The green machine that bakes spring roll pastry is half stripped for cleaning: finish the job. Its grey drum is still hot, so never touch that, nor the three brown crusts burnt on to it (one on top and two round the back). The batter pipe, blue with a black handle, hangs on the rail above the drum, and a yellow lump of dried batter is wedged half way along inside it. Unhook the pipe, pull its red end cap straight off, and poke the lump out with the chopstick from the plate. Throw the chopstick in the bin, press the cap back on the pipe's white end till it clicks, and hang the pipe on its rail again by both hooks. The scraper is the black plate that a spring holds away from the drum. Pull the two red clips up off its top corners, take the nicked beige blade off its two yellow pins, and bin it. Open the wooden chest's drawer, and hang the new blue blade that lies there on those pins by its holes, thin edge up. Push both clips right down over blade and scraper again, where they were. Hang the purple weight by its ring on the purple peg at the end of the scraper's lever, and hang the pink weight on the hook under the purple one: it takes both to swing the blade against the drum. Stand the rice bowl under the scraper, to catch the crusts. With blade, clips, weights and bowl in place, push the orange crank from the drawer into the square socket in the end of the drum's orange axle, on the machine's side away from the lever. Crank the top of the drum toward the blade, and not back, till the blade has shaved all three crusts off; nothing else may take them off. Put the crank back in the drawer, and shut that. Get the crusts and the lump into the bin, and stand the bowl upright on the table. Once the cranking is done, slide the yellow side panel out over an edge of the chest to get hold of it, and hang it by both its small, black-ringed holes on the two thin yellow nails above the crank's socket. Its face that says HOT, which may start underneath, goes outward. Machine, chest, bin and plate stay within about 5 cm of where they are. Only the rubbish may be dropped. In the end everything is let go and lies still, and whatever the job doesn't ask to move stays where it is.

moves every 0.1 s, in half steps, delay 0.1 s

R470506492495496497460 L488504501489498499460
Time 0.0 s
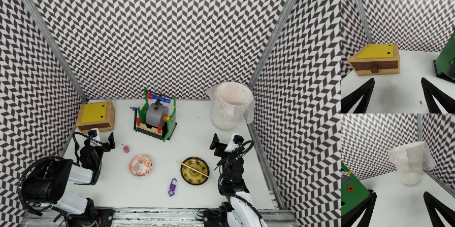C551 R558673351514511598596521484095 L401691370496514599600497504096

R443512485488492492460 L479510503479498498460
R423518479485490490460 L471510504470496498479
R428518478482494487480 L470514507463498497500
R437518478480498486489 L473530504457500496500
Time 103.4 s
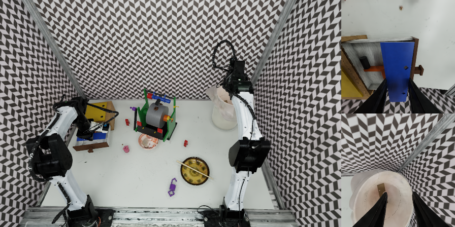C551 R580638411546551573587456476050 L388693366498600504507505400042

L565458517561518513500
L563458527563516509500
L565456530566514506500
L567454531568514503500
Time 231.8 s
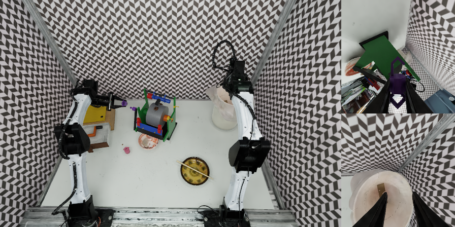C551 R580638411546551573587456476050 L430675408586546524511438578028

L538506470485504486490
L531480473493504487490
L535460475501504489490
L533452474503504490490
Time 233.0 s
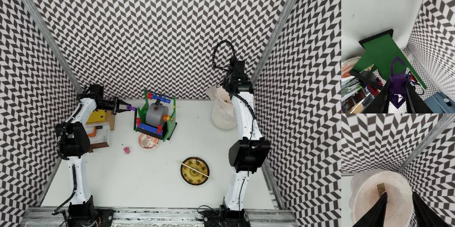C551 R580638411546551573587456476050 L436681406587544522509443581028

L514470476496504494490
L513472478496504494490
L512480481496504494490
L508492488496502496490
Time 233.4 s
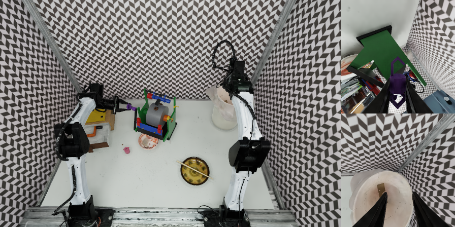C551 R580638411546551573587456476050 L437677404587543522509441581028

L504504493495502497490
L501510498
L500508500
L498506504
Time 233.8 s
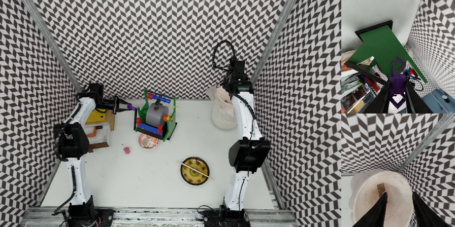C551 R580638411546551573587456476050 L438676403588542520508443582028

L498506504
L498506504
L497506505
L499506506
L477504515
L454504524
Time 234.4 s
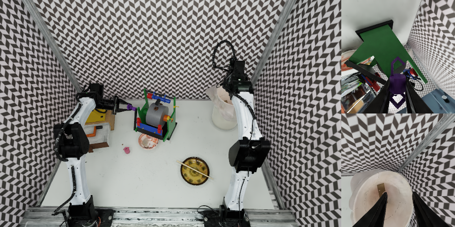C551 R580638411546551573587456476050 L438675403589542520509443582028

L455464522513500500490
L456434512521498502490
L473408491530500508490
L488390483540504513490
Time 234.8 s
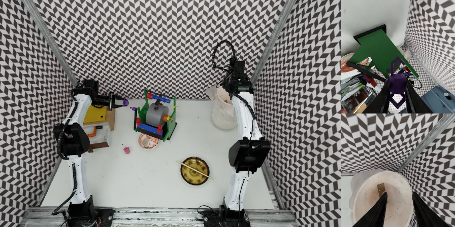C551 R580638411546551573587456476050 L432670407588541524509437577028

L492408467542508523490
L490424457543510535490
L488452449542510546490
L486478448539510551490
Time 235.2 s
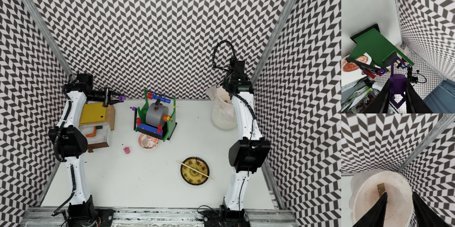C551 R580638411546551573587456476050 L431659404586543527517426565028

L484502447535512555490
L481518448529512557490
L479530453529514559490
L476534454527514558490
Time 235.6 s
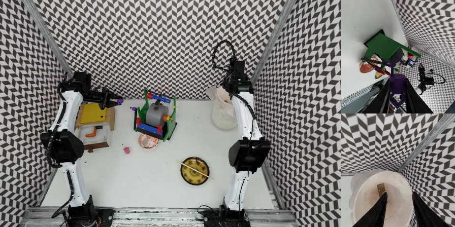C551 R580638411546551573587456476050 L430657395577557529538423551028

L473532455529516559490
L473526455529518559490
L471522459529520559490
L470520462529522559490
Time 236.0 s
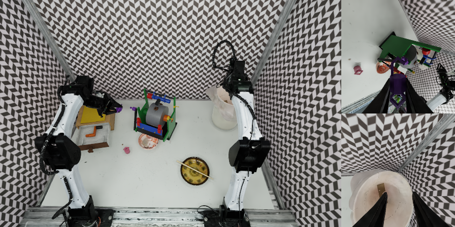C551 R580638411546551573587456476050 L429662387565571527559430540028

L470524462528524561490
L468526462526524560490
L467524463523526561490
L466522465524526559490
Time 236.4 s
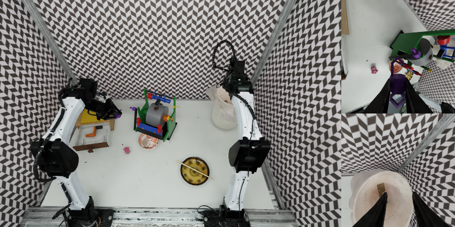C551 R580638411546551573587456476050 L428666380551582526579443525028

L463522466524526559490
L462524463521526560490
L461520467521526560490
L461516471522528558490
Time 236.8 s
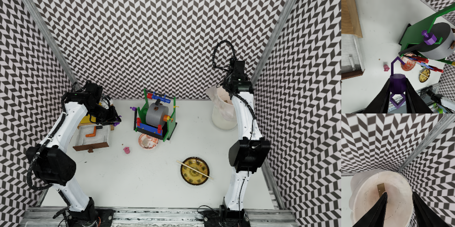C551 R580638411546551573587456476050 L426670372535590525592462508028

L461520471520528559490
L458520472517528560490
L460524473515528559490
L457528474512528560490
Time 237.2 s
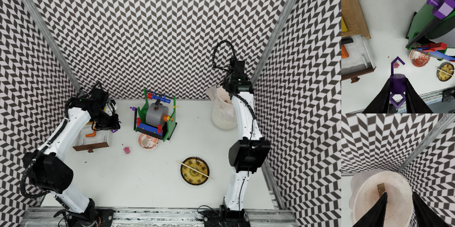C551 R580638411546551573587456476050 L425674365519595525598483490028

L457540474506528559490
L456548476504528558490
L459564484496522552490
L460574491490516546490
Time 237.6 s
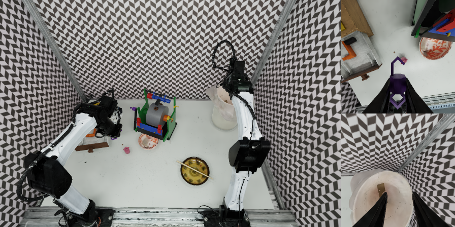C551 R580638411546551573587456476050 L423681359502598521596503473028

L463568502489510539490
L468580506483506534490
L471584504480504530490
L472578502479502528490
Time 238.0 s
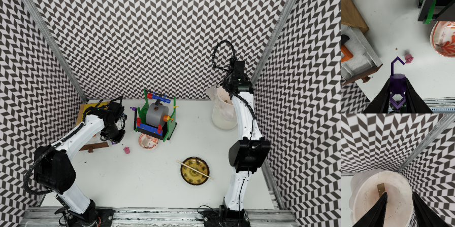C551 R580638411546551573587456476050 L422692358492599513593512466028

L473566500483502525490
L473544500489502521490
L477532497497502519490
L480526495500500518490
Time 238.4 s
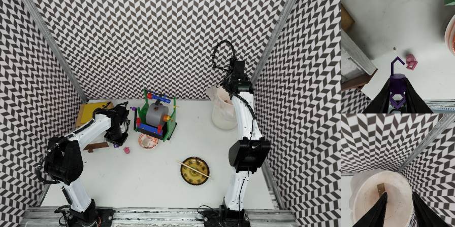C551 R580638411546551573587456476050 L422701358488599503593512464028

L479526492500500518490
L479524492500500518490
L479526492501500516490
L479528492501498516490
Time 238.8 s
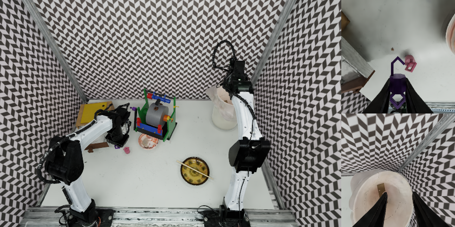C551 R580638411546551573587456476050 L423703357488599503592512463028

L480528490501498516490
L481526493503498517490
L481524493503498517490
L479518494503496517490
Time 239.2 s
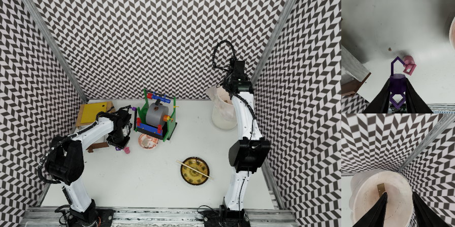C551 R580638411546551573587456476050 L423706356488599503592512462028

L477512497503496517490
L474510498503496517490
L472508497503496517490
L473508495501498516490
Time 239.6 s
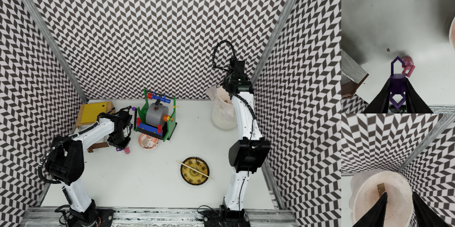C551 R580638411546551573587456476050 L424707356488599503592512463028

L473508495501498516490
L475506496501498516490
L480504499501498512490
L487502500500498509490
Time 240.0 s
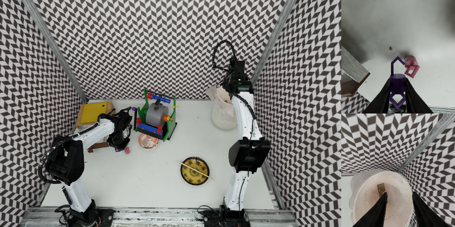C551 R580638411546551573587456476050 L422708355484599503592516463028

L494502499
L496502498
hold
hold
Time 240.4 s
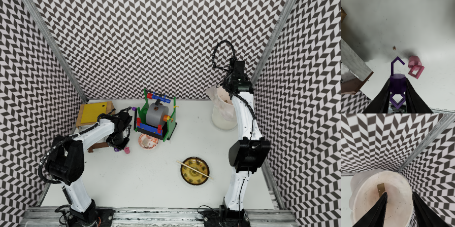C551 R580638411546551573587456476050 L420708356481598504591520464028

hold
hold
hold
hold
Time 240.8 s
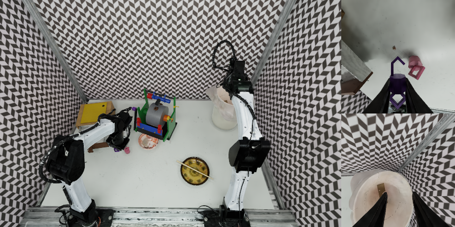C551 R580638411546551573587456476050 L420708355480598503591520464028

hold
hold
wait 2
L505500503501518498490
L508500502501534498490
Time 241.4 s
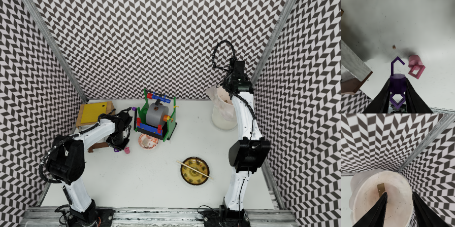C551 R580638411546551573587456476050 L420708355480598503591520464028

L509500500501548498490
L509500500503554499490
L506494505505542498490
L506486510509528496490
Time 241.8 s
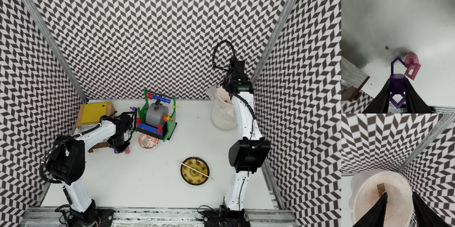C551 R580638411546551573587456476050 L421710354480598503583518447028

L506486505509516496490
L506486501509508496490
L508486493509506496490
L510486489508504497490
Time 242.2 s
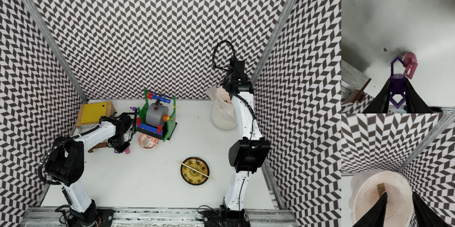C551 R580638411546551573587456476050 L422710354481598505578518441028

L510486485506504496490
L511486483506502496490
L506486483506500496490
L504484482506500496490
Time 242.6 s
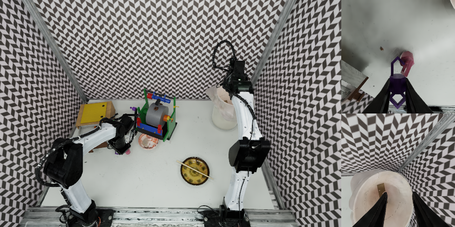C551 R580638411546551573587456476050 L423710352481598506577519439028

L503484490506500496490
L503486495506500496490
L501484498506500496490
L501480498506498496490
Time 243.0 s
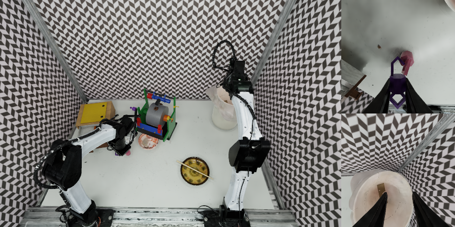C551 R580638411546551573587456476050 L424709350481598506577519439028

L499470497506498496490
L499460497506498496490
L500442500506500496490
L501426503506500496490
L502402505511496492490
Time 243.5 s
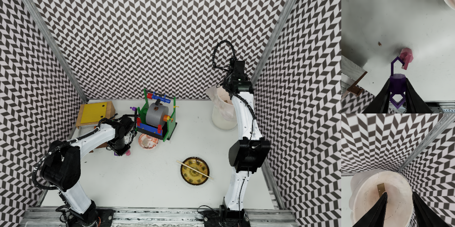C551 R580638411546551573587456476050 L423706350480598505577519439028

L500388500513492488490
L496386494517480479490
L494392490520472470490
L493402487521466463490
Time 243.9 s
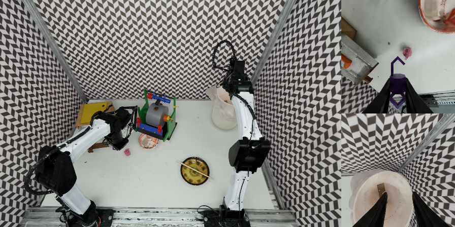C551 R580638411546551573587456476050 L424692351485598511580518443028

L494406490522462460490
L500406496525462459490
L503404499527464455490
L504402502530464454490
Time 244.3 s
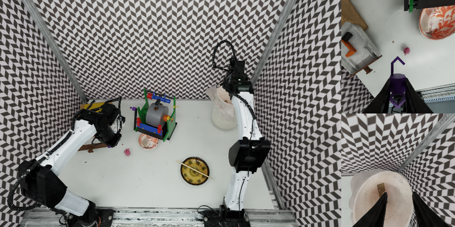C551 R580638411546551573587456476050 L422680349498598518591509460028

L503400504530464453490
L505400507529466452490
L508400511528466449490
L510424512522478462490
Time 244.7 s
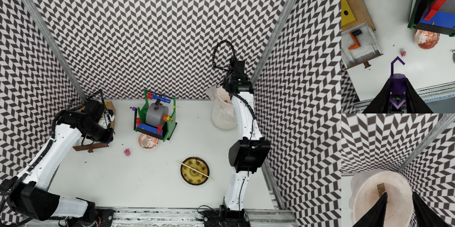C551 R580638411546551573587456476050 L420667348513594530598493480028

L513448511516488472490
L515466510513496482490
L510472512511498487490
L507472513512498490490
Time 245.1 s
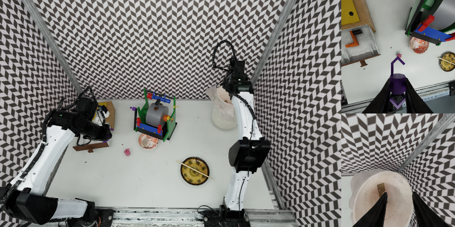C551 R580638411546551573587456476050 L421664348519593533598485486028

L506472514513500491490
L504476513513500493490
L504480511512500495490
L503484508511500496490
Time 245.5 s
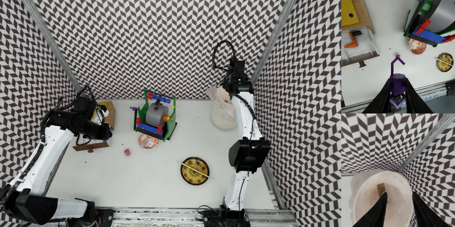C551 R580638411546551573587456476050 L422662349521591535597483486028

L502488505507500499490
L502496505
hold
hold
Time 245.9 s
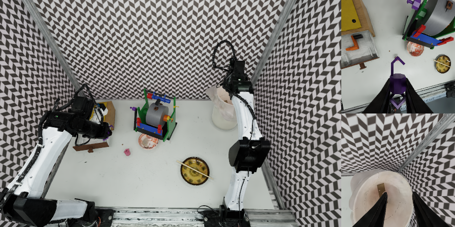C551 R580638411546551573587456476050 L422660350522590538597482485028

hold
hold
L498504499
L497504501
L497504501
L498504499
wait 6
L499486506498492486490
L499468515498482472490
L502454523498474459490
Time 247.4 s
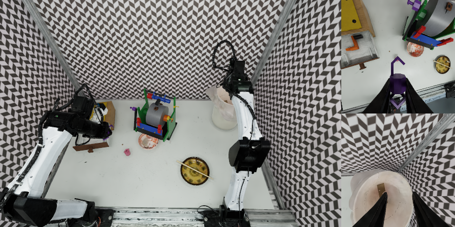C551 R580638411546551573587456476050 L421659350523589539597480487028

L507448526497472452490
L516454526492474449490
L521460530488476447490
L523466534485478445490
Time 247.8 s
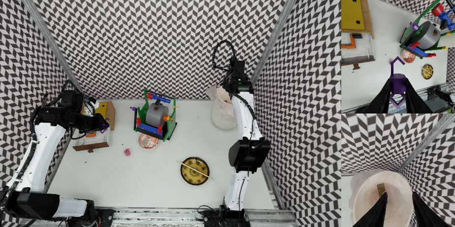C551 R580638411546551573587456476050 L420653356533584543592462503028

L523470534483478445490
L523470534481480444490
L525470535479480443490
L526468538477482444490
